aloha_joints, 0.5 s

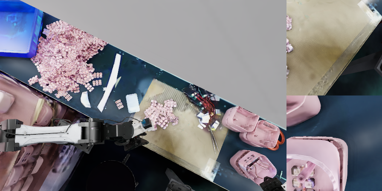R joints -53 84 72 -64 -20 -25, 230 -514 160, 41 3 -91, -38 -90 -20, 3. L joints -60 67 48 -23 10 -24, 149 -5 171, 22 -71 -67, -70 -59 40, 36. Camera 149 2 1014, 18 9 -98, 46 -89 0
[-1.046, 1.175, 0.830, -0.402, 0.166, -0.417, 0.38, -0.920, 1.473, 1.256, -1.113, -0.348, -0.441, 0.03]

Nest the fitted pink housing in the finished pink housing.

[-1.046, 1.175, 0.830, -0.402, 0.166, -0.417, 0.37, -0.940, 1.470, 1.204, -1.074, -0.351, -0.464, 0.00]
